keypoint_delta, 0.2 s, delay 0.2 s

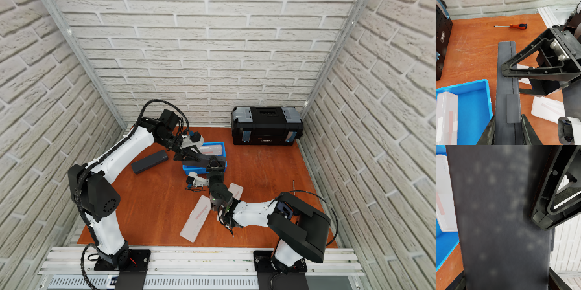R -15 593 377, -12 0 99, 0 -100 0, 68. L -77 564 390, 79 61 -12, -13 -2 -99, 26. Camera 800, 1 78 63, 100 -1 0

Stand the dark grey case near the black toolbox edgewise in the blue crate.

R500500500500519500500481500 L500500500503501526497499474
